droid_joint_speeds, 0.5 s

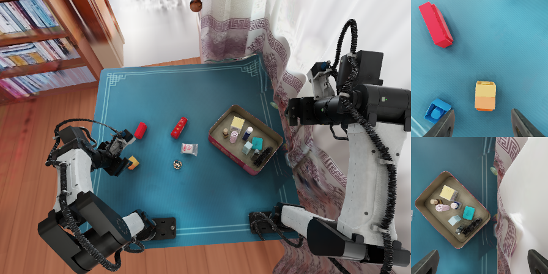R joints -12 77 97 -84 -7 -10, 273 -267 307, 46 3 -89, 1 -100 -3, 94. L joints 32 81 52 -54 22 76, 244 310 87, 30 -26 -92, -70 -71 -2, 62. Camera -2 19 816, 39 -1 -92, -6 -100 -1

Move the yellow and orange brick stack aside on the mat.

[0.00, 0.00, 0.00, 0.00, 0.00, 0.00, 0.00, 0.03, 0.07, -0.06, 0.10, 0.01, 0.09, 0.35]
